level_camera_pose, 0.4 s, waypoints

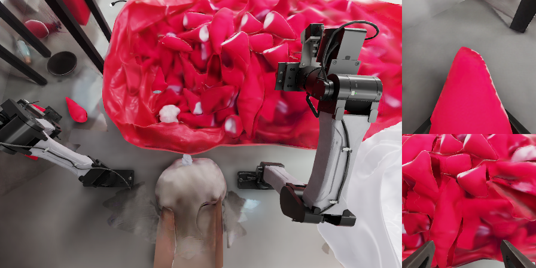R 248 481 347, 2 73 69, 100 0 -2, 80. L -719 837 380, -62 58 52, 65 2 76, 67. Camera 854, -1 94 33, 100 1 0
R562620337502573569600500498080 L320709345438558552565502576067

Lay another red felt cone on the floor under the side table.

R562620337502573569600499498081 L320709345438558553565502576066
